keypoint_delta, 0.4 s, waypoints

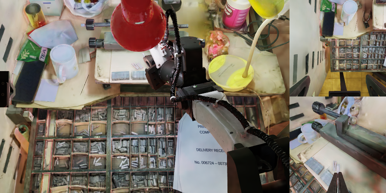R 7 635 476, -55 45 70, 77 -4 63, 2. L -324 515 304, -1 89 45, 100 0 1, 94. Camera 824, 0 87 49, 100 0 0

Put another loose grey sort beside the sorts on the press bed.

R498521537492489499483489494 L500500500505500500496500500
